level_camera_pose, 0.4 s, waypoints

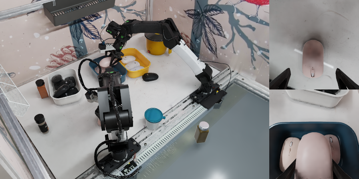R -156 758 1061, -52 80 -29, -54 -4 84, 59. L -136 785 680, -23 97 9, 39 0 92, 86. Camera 859, 0 68 73, 100 1 0
R461689515448580471446496584059 L466696420477597509539500592086

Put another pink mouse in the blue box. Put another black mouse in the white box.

R462701515456583467442502582044 L465709423477596514540496591086
